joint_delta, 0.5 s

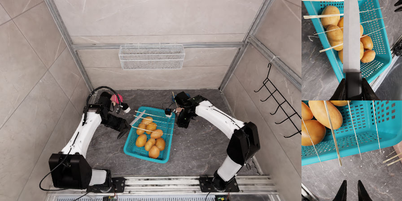R joints 30 98 84 -67 -3 -34, 296 -119 155, 10 13 -99, 90 -44 4, 18. L joints -3 78 68 -71 35 23, 250 193 205, 11 -59 -80, -52 -72 46, 24. Camera -133 54 883, 65 1 -76, 0 -100 -1

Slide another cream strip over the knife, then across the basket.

R384443402676476632501 L500500500500500500476
